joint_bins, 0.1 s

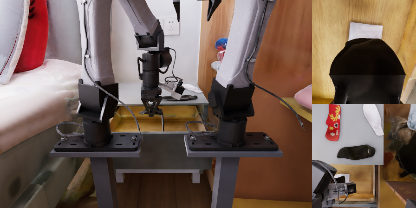R joints 16 77 99 -84 8 14, 276 -101 634, 47 0 -88, 1 -100 0, 92. L joints -29 96 50 -46 1 56, 222 43 332, -3 2 -100, -99 -10 3, 55. Camera -409 -1 594, 93 4 -35, 3 -100 -3

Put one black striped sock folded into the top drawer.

128 128 128 128 128 128 255 127 131 127 131 129 129 140
